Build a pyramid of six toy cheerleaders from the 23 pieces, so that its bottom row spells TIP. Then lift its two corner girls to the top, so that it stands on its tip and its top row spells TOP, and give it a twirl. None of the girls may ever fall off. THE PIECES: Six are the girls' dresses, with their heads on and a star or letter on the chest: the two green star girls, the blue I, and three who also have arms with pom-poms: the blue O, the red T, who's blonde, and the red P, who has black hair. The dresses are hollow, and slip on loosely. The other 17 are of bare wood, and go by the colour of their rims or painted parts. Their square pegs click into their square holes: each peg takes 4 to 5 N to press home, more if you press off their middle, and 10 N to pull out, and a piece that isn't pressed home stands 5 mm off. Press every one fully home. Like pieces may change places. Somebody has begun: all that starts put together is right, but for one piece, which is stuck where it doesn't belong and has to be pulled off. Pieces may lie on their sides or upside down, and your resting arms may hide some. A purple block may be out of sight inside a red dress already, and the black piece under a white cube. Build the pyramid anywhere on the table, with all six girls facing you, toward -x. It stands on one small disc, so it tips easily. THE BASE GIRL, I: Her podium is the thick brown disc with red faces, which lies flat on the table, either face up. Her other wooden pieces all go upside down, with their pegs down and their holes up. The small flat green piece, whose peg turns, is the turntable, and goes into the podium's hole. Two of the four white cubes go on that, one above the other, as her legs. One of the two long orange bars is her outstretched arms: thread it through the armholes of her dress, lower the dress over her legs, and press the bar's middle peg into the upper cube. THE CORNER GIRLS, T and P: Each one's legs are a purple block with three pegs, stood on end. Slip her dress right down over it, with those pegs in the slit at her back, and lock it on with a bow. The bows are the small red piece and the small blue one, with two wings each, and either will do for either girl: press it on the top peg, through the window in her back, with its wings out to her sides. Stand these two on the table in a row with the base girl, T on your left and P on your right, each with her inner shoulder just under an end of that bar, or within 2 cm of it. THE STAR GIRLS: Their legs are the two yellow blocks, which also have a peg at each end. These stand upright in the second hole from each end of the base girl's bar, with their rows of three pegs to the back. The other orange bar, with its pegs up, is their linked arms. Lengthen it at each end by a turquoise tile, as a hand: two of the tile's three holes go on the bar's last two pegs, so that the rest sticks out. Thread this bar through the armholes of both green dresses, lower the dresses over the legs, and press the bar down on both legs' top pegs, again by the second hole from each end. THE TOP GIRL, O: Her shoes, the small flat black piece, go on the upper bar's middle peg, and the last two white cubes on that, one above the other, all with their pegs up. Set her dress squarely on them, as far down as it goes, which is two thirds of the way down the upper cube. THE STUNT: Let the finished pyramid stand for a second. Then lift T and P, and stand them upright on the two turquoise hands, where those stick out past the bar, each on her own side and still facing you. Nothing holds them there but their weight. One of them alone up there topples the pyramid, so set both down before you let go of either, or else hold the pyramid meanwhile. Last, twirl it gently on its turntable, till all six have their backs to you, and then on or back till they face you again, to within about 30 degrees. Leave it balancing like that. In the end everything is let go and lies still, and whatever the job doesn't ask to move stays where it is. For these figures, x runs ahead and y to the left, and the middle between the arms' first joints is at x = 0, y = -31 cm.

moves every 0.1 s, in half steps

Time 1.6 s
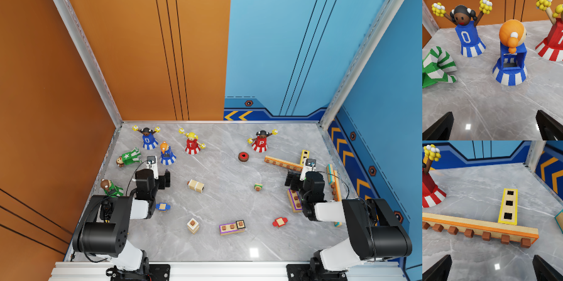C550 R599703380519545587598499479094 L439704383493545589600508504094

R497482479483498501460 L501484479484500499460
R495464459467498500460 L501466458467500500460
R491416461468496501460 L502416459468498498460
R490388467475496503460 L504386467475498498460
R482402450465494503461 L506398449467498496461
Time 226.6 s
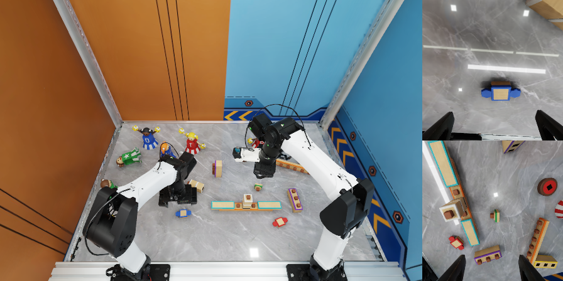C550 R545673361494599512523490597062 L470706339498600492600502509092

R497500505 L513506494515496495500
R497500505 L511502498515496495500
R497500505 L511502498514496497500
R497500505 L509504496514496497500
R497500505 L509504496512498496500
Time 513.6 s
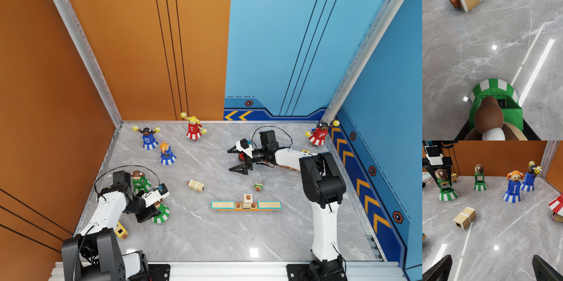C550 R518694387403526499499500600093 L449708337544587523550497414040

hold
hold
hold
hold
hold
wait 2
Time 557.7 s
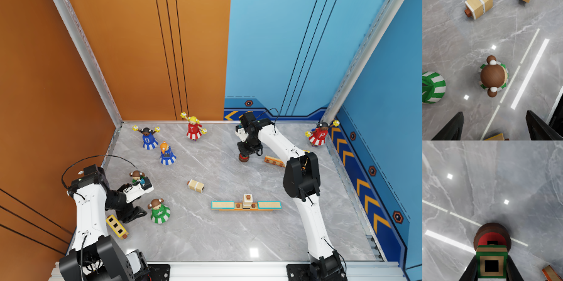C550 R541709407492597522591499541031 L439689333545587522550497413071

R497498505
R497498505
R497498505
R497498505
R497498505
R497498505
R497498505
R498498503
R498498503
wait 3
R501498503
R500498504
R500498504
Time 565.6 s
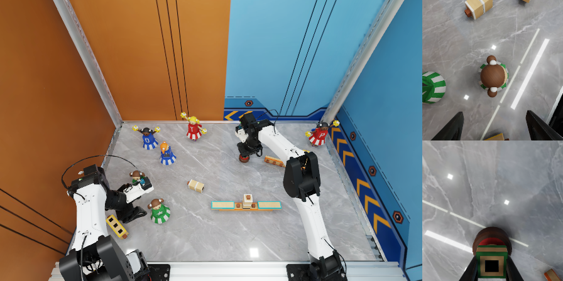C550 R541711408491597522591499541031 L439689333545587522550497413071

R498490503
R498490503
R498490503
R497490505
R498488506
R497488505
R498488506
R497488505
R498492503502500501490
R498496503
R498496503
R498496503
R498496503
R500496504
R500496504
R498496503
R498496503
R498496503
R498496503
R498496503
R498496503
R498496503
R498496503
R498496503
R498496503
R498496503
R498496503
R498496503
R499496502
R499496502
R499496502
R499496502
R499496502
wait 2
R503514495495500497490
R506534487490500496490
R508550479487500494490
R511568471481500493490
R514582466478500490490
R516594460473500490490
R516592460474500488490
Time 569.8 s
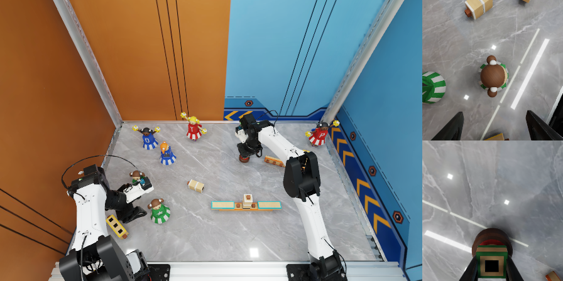C550 R541712408491597522591499541031 L439689333545587522550497413071

R516590460476500489490
R515586462476500489490
R515584462475500491490
R515584462475500491490
R515584462475500491490
R511562471481500493490
R506542483489500495490
R503524492495500497490
R500506500500500500490
R500506500
R500508500
R500508500
R500508500
R500508500
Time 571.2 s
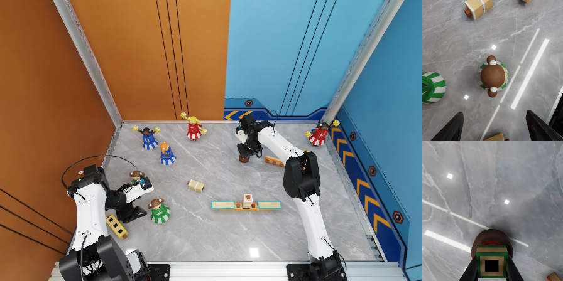C550 R541712407491597522591499541031 L439689333545587522550497413071

R500508500
R501508498
R502508497
R502508497
R502506497
R502508497
R502508497
R502508497
R502506497
R502508497
R502508497
R502508497
R502506497
R502506497
R502506497
R502506497
R502506497
R500506496
R502506497
R502506497
R505492489495500497490
R508478479490500496490
R507462481490504496490
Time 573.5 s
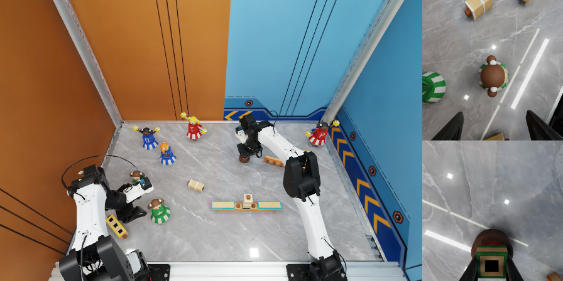C550 R541712407492597521591499541031 L439689333545587522550497413071

R505446484492508497490
R487444483498518499490
R475456472497528498490
R458464454497536498490
R436452447500540500490
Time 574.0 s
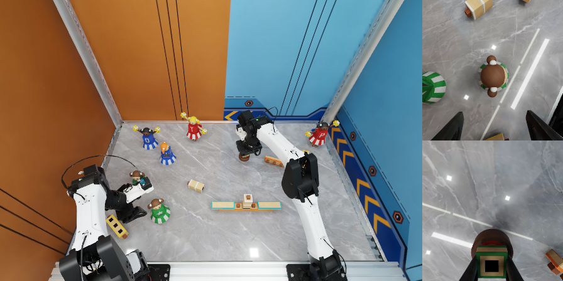C550 R538705404495598520595499530031 L439689333545587522550497413071

R443450456504536500490
R445446456508536503490
R447446457511540505490
R448450455513540506490
R446468451513538506490
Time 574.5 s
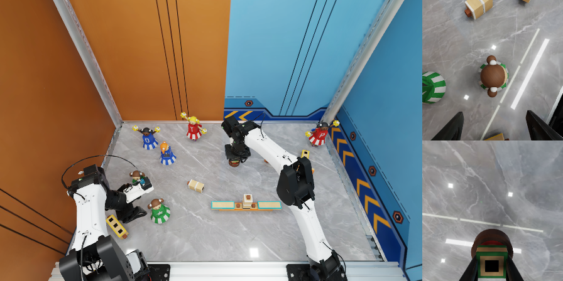C550 R526702394498598521599499513031 L439689333545587522550497413071

R439484447513534506490
R448490455513530506490
R457492463514524504490
R468490472514520504490
R476488478512516503490
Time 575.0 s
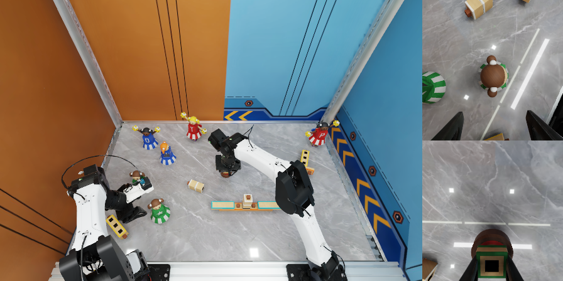C550 R517707383501597523600499501031 L439689333545587523550497413071

R481480488511512505490
R486484496510506504490
R493488500509504501490
R494490498509502501490
R494490498507500500490
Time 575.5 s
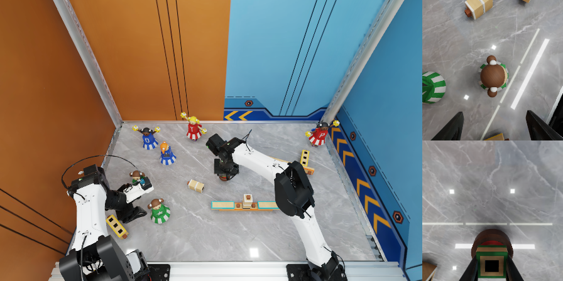C550 R516710380501597523600499499031 L439689333545587523550497413071

R495488497507500500490
R495484497507500500490
R499488494506500499490
R499484497
R497478501506500499490
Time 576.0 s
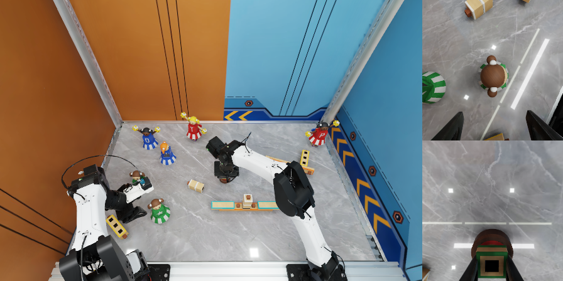C550 R516712379501597522600499500031 L439689333545587523550497413071

R496478500
R496476500
R497476501
R496476500
R496476500
R496478500
R497476501
R496478500
R497476501
R497476501
R497476501
R497478501
R497476501
R496478500
R497478501
R497478501
R497478501
R497478501
R497478501
R497478501
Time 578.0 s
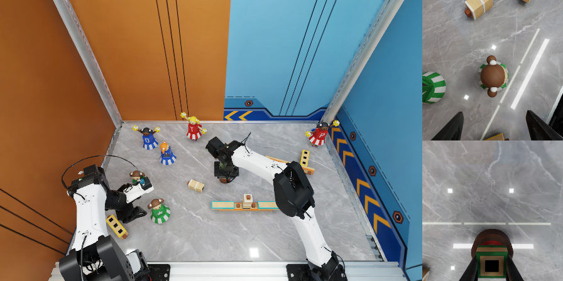C550 R516712379502597523600498500031 L439689333545587523550497413071

R497478501
R496480502
R498484503
R501492503
R501494503
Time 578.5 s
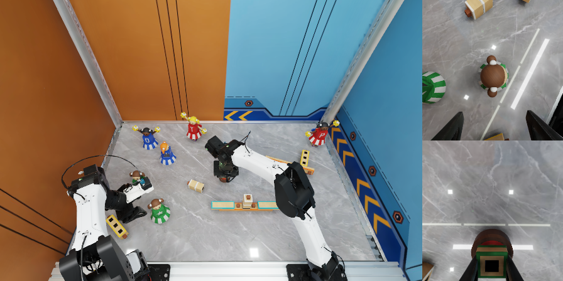C550 R516710379502597524600498500031 L439689333545587523550497413071

R500496500
R499496502
R497500505503504502490
R496506507506504506490
R495506508506504506490
R497510505504502505490
R499512502
R503516499500502500490
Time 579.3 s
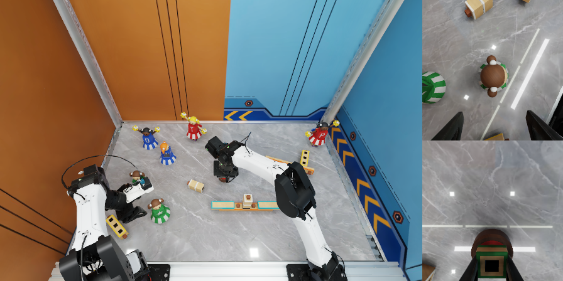C550 R515710380501597526600499499031 L439689333545587523550497413071

R504516498
R503512499
R501512498
R501512498
R501512498
R501512498
R501512498
R503512499
R501512498
R501508498
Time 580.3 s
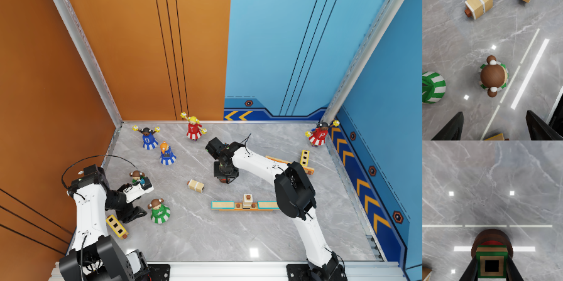C550 R516712379501597526600499499031 L439689333545587523550497413071

R500506500
R500506500
R500506500
R500506500
R500506500
R500506500
R502506501
R500506500
R500504500
R500504500
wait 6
R501506498
R503506499
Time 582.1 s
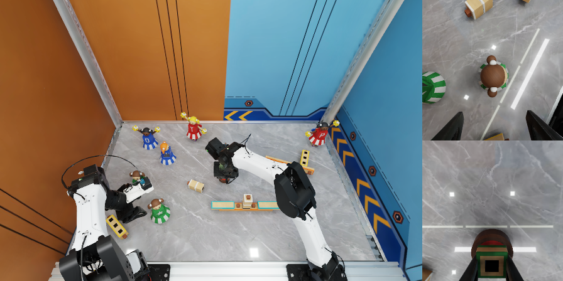C550 R516712380501597526600499499031 L439689333545587523550497413071

R501506498
R500504500
hold
R500504500
R500504500
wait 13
R500502500500500500532 L500500500500500500492
R500504500498500499532 L500500500500500500492
R504504498498500499527 L499504494497498501495
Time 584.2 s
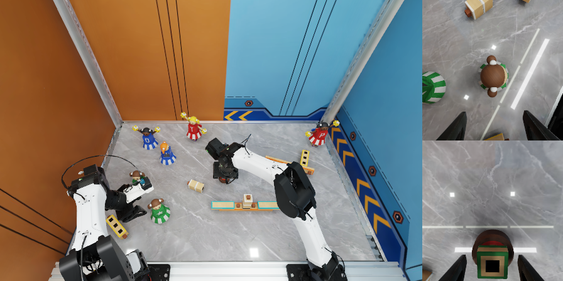C550 R515712380501596527600500499060 L439689333545587523550497413064

R507504493495500497500 L498506489493498503500
R511486483493500496500 L498494496484508514500
R513466475493500493500 L497482505476518523500
R514448471493500493500 L499468523472528532500
R509430470495500497500 L499466535475530536500
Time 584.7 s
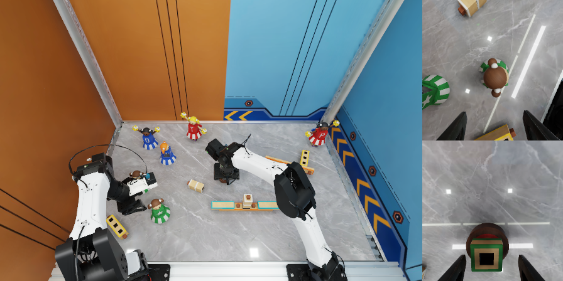C550 R517712377504597523600496499061 L440685336538592511539495408064

R505408477 L504472538477530540500
R506392483 L506478542480530542500
R517400504503500502500 L512486548485530542500
R533418519503500502500 L515490555491528544500
R560446529501504498500 L521500553494526543500
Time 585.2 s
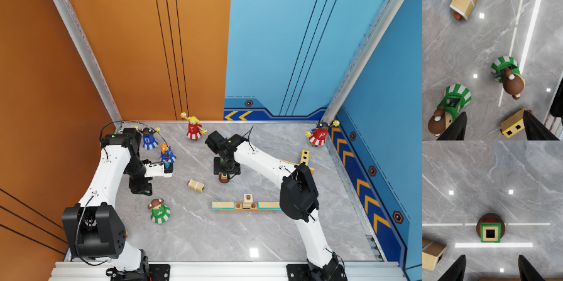C550 R517700378502597525600498498061 L446681348516599498516495401064

R581462540 L522506552498524541500
R578466538499504497500 L515508543499518535500
R578466533500504500500 L517510537500514533500
R577468528498502499500 L521512537501514532500
R583470527497504498500 L527516539502516530500
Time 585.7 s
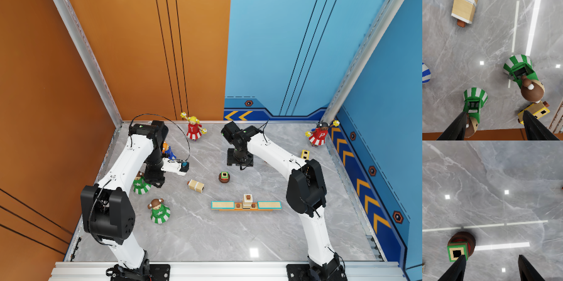C550 R531698386506597524600496492061 L452683355499600496502496400064

R560472517 L518512528502512523500
R565474513497502501500 L521516530504512524500
R568474512497502501500 L530518535508514524500
R580472516497502501500 L540524545512518526500
R562472514 L533520538510514521500
